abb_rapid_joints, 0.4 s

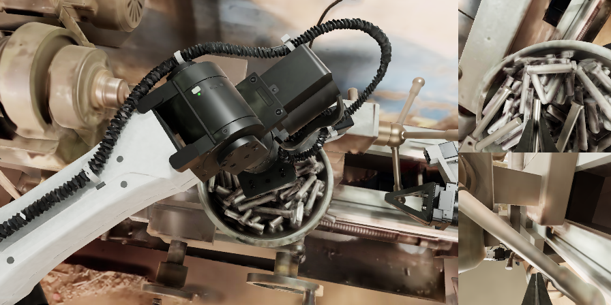R joints -31 105 49 -68 -66 -46, 246 -278 83, 27 90 -34, 6 -37 -93, 0. L joints -56 112 122 -78 -4 15, 256 -46 232, 26 -25 -93, -92 -36 -16, 7. Camera 59 0 713, 39 2 -92, 3 -100 -1
T_ROB_R: MoveAbsJ [-30.9,104.6,49.1,-68.4,-65.7,-45.7], vmax, fine, tool0;
T_ROB_R: g_MoveTo 0.0;
T_ROB_L: MoveAbsJ [-56.1,112.2,121.7,-78.4,-4.4,14.9], vmax, fine, tool0;
T_ROB_L: g_MoveTo 6.6;

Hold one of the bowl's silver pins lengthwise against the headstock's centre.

T_ROB_L: MoveAbsJ [-56.1,111.4,121.8,-77.9,-4.6,15.0], vmax, fine, tool0;
T_ROB_L: g_MoveTo 0.0;
